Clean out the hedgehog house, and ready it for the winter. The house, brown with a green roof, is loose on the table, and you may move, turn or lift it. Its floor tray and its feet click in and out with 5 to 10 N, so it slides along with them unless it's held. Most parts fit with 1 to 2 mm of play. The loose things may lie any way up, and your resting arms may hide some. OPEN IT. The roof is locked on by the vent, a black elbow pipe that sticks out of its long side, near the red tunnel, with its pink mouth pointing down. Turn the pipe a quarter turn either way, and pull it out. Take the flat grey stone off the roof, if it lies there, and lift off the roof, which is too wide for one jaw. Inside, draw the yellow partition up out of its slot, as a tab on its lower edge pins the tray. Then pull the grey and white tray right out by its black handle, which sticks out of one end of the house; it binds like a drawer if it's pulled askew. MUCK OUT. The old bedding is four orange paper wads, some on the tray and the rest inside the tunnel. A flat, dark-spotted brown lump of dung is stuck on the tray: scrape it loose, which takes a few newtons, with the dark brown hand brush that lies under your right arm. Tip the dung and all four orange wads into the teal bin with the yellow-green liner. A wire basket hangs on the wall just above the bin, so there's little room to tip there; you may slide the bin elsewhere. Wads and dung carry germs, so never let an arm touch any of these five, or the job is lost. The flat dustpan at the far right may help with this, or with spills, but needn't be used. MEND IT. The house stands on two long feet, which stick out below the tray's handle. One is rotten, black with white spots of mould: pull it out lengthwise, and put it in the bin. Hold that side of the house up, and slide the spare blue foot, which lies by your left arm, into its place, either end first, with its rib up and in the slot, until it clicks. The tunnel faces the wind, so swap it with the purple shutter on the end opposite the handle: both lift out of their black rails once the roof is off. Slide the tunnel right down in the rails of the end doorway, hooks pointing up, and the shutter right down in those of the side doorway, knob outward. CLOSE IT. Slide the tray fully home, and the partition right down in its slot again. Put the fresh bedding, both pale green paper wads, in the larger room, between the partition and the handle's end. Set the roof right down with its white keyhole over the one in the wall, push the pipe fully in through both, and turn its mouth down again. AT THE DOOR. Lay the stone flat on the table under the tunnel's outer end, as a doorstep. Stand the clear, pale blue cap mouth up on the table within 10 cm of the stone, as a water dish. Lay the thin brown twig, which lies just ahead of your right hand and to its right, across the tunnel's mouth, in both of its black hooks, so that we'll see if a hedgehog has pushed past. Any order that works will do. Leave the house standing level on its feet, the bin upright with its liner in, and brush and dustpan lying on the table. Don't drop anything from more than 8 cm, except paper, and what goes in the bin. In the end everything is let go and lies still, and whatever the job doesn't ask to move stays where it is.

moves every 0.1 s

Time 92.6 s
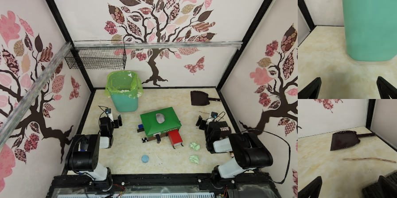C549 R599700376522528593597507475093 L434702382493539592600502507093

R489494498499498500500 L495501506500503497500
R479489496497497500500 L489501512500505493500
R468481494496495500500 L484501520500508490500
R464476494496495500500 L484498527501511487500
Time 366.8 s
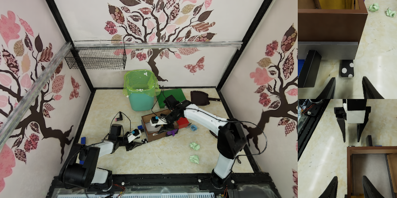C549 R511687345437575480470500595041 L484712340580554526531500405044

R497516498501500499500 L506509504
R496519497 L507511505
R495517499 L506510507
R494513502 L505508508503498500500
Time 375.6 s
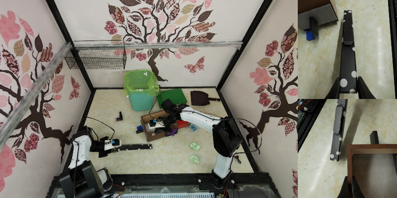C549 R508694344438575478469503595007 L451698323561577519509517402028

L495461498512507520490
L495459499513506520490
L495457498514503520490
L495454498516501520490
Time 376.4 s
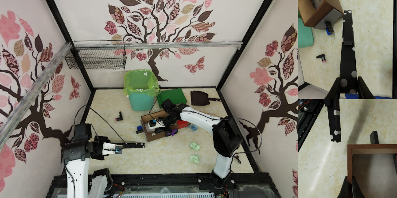C549 R508694344438575478469503595007 L449671317529585543491547412028

L493441493521482505490
L493441494521479500490
L492445498518476493490
L493448502517474489490
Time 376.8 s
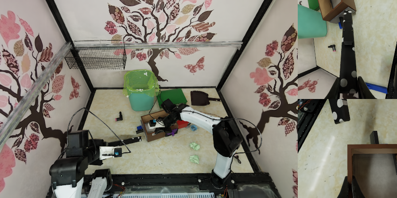C549 R508694344438575478469503595007 L448658312519579558504559419028

L493452507515473485490
L496454510514475483490
L498456513513476482490
L499457516512477481490
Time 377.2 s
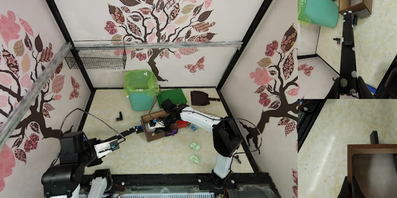C549 R508694344438575478469503595007 L446650311515574565532559426028

L499460520511478480490
L499462524510477479490
L498463526510477478490
L498461529510477477490
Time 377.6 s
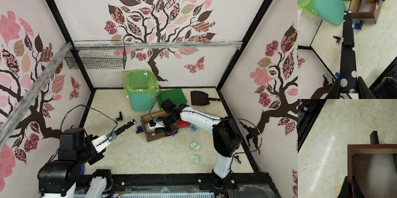C549 R508694344438575478469503595007 L446646313514575565556548432028

L497460532511477477490
L500459533512480476490
L503461534512484476490
L503460535513485476490
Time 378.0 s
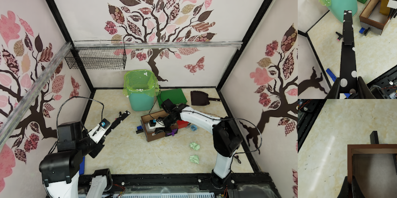C549 R508694344438575478469503595007 L444644318513575565579531448028

L503461535513487477490
L504462534513489480490
L504464531514491483490
L504465525515495489490
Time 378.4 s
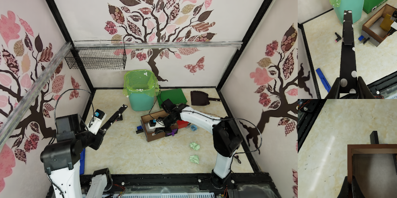C549 R508694344438575478469503595007 L445642323517575564590514460028

L503466524515496491490
L501466524515496492490
L500466526515495492490
L500467527514495492490
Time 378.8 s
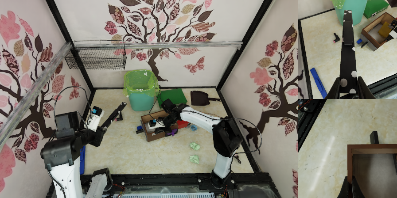C549 R508694344438575478469503595007 L445641325520574564594505466028

L500467526514496492490
L500467523515498495490
L501468520516499497490
L501468518517501500490
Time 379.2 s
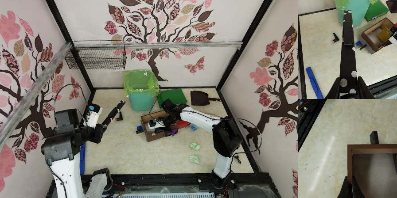C549 R508694344438575478469503595007 L445641327521574564596498471028

L501468517517501501490
L501469516517502501490
L501469516517502502490
L501471515516502502490
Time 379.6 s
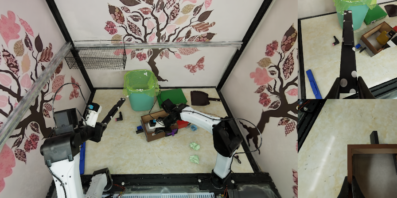C549 R508694344438575478469503595007 L445638329522570568595499470028

L500477513513501502490
L499484510509501502490
L498490508506501501490
L499495505503500501490
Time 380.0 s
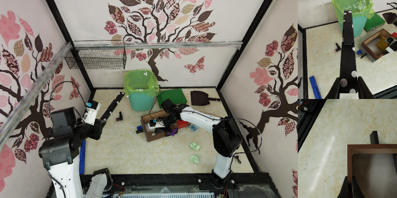C549 R508694344438575478469503595007 L445633331522564573595502470028

L499498503
L499500502
L498501501
L498502500
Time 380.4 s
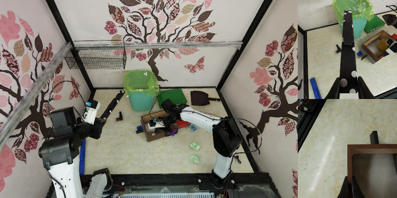C549 R508694344438575478469503595007 L445632332522563574595503470028

L498502500
L498502500
L498502500
L499502500
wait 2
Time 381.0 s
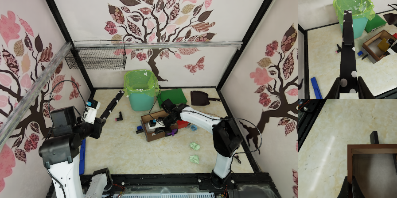C549 R508694344438575478469503595007 L445633332521564574595503470028

hold
hold
hold
L500499506498497493490
L499498513497493486490
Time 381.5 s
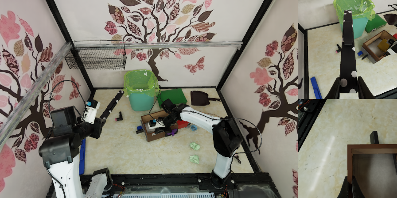C549 R508694344438575478469503595007 L445633332521564574596501471028

L500497520495490479490
L501496524495489475490
L504494526496489474490
L505491525497490473490
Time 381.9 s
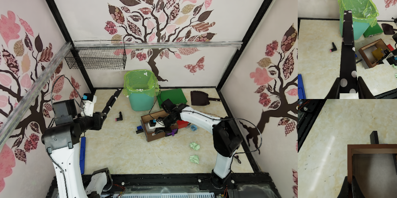C549 R508694344438575478469503595007 L444634339526566571596479484028

L509489525497491472490
L513488524498493472490
L518488524498494471490
L523489525497496470490
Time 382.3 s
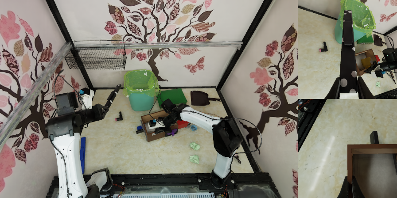C549 R508694344438575478469503595007 L445633347534563570590457495028

L532488523497499470490
L537490523496501469490
L541492523495503469490
L543493523495503469490
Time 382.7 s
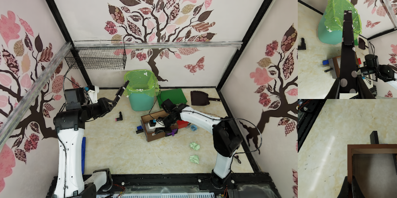C549 R508694344438575478469503595007 L457631354551554567573432499028

L531493517497502477490
L532492517498501477490
L534491519498501476490
L538492522497501473490
